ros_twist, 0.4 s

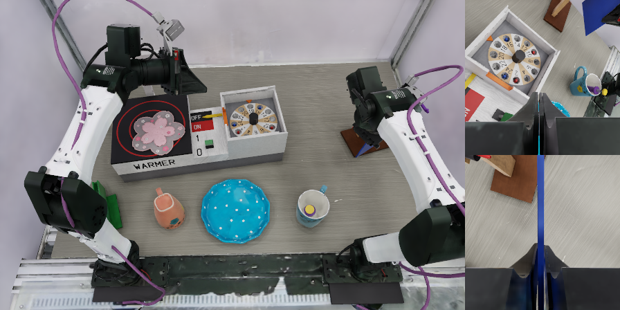R 283 -334 212, 39 -52 -76, -83 -55 -5, 3. L 367 96 330, 37 -86 -36, -71 -51 48, 0. Camera -193 7 938, 51 2 -86, -1 -100 -3

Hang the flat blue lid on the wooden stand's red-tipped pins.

right_twist: {linear: {x: 0.035, y: -0.024, z: -0.110}, angular: {x: 0.01, y: 0.09, z: -0.38}}
right_gripper: {position: 0.000}
left_twist: {linear: {x: 0.000, y: 0.000, z: 0.000}, angular: {x: 0.00, y: 0.00, z: 0.00}}
left_gripper: {position: 0.000}
